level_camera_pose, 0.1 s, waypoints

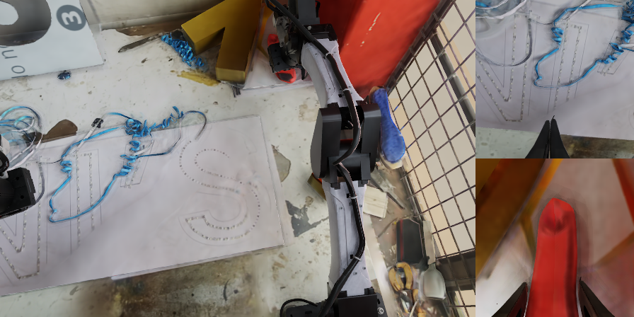R 114 773 601, -17 86 48, 96 2 29, 48. L -383 634 187, -1 97 26, 94 -8 32, 0. Camera 873, 0 92 38, 100 0 0
R528693400483586548596502529048 L404659297499597526594492532000

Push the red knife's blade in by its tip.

R529697402485586549596501529020 L404659297500597526594491533000
